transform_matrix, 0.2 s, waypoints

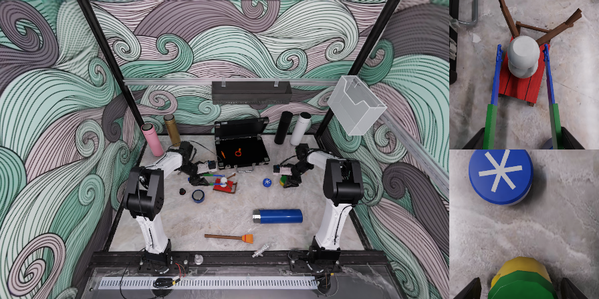R 376 -265 23, 3 34 -94, 100 -10 0, 71. L 348 147 90, 3 -61 -79, -100 -4 0, 60. Camera -131 56 876, 65 0 -76, 0 -100 -1
right matrix: 0.092 0.995 0.028 0.376 0.937 -0.096 0.336 -0.265 0.337 -0.005 -0.941 0.023; gripper: 0.071
left matrix: 0.032 -0.999 0.027 0.348 -0.794 -0.042 -0.607 0.147 0.608 -0.002 -0.794 0.090; gripper: 0.060

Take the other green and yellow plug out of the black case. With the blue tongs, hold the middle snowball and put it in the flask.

right matrix: 0.084 0.996 0.028 0.375 0.935 -0.088 0.345 -0.265 0.346 -0.003 -0.938 0.029
left gripper: 0.058
